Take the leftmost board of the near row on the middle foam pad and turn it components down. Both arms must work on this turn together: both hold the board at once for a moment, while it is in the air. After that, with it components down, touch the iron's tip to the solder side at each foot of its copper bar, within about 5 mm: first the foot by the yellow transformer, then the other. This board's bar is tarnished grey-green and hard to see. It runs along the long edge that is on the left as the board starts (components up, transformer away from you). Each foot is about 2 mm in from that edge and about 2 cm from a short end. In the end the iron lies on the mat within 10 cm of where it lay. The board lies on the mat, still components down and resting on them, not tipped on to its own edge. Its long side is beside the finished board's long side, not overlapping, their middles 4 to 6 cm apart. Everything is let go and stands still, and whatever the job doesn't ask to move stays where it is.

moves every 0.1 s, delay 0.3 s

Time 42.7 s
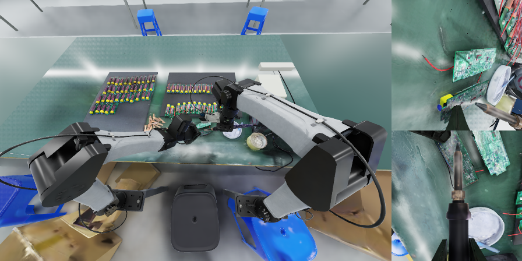C565 R530627313500600501520499598024 L502646314562571534562429535000

R512494505502503501490
R511496505502503501490
R510498505501503501490
R510500505501503501490
R507500505501503501490
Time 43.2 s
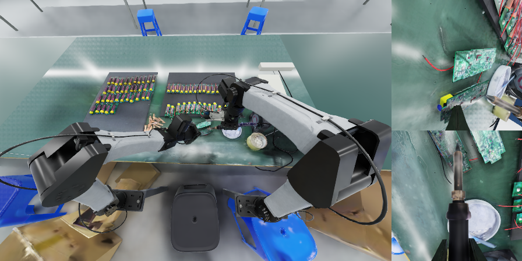C565 R534627315500600501519499598024 L502646314562571534562429535000

R505500504500503501490
R504501504500503501490
R503499504501504501490
R503496505502504501490
R503495505502504501490
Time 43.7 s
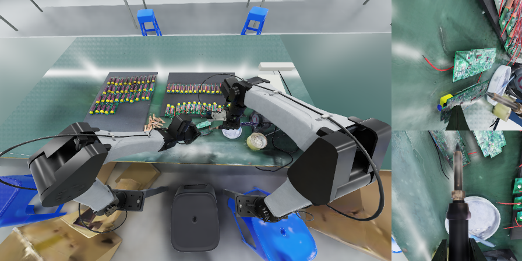C565 R536628315500600499518500598024 L502646314562571534562429535000

R503495505502504501490
R502495505503504501490
R502494505503504502490
R502494505503504501490
R502494503502503501490
R500494503502502501490
R499495503
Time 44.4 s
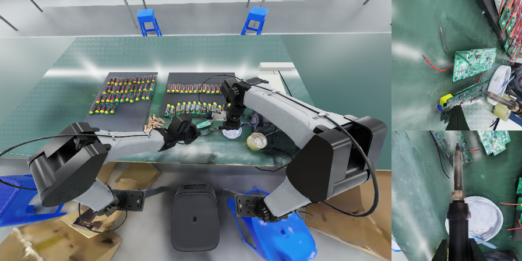C565 R537629315501600499520501598024 L502646314562571534562429535000

R499495502
R499495502
R499495502
R499495502
R499496501
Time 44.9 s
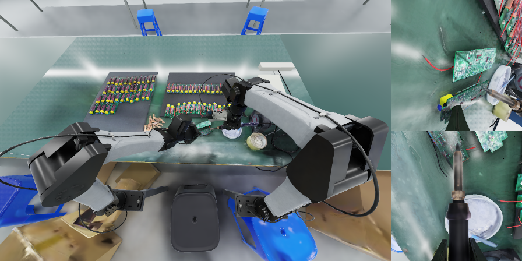C565 R537629315501600499521501598024 L502646314562571534562429535000

R499497500
hold
hold
hold
hold
